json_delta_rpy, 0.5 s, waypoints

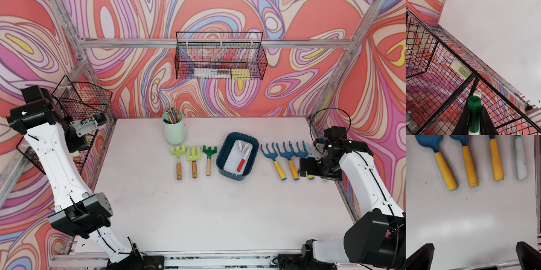R 278 -356 176, 22 -4 -97, -18 -98 0, 96. L 312 470 348, 43 13 -90, -75 -51 -43, 14. Camera -123 67 899, 64 -1 -77, -1 -100 0

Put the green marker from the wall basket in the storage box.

{"right": {"position": {"x": -0.1, "y": 0.1, "z": -0.1}}, "left": {"position": {"x": 0.1, "y": -134.1, "z": 39.0}, "rotation": {"roll": -5.9, "pitch": -7.2, "yaw": 4.2}, "grip": 0.00}}
